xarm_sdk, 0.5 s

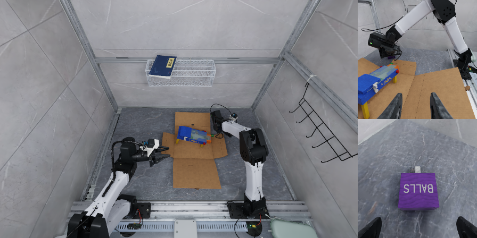R 499 -303 56, 44 -66 -62, -82 -58 3, 92. L 215 116 239, 18 -98 -8, -98 -18 2, 35. Camera -114 64 889, 64 -1 -77, 0 -100 1
right.set_servo_cartesian([499.2, -302.9, 56.3, 176.9, -51.9, -52.4])
right.set_gripper_position(827)
left.set_servo_cartesian([214.6, 115.5, 238.5, 168.8, -85.2, -68.2])
left.set_gripper_position(319)

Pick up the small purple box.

right.set_servo_cartesian([513.1, -323.1, 35.2, 178.4, -51.9, -53.6])
right.set_gripper_position(834)
left.set_servo_cartesian([214.6, 115.5, 238.7, 170.5, -85.3, -69.9])
left.set_gripper_position(316)
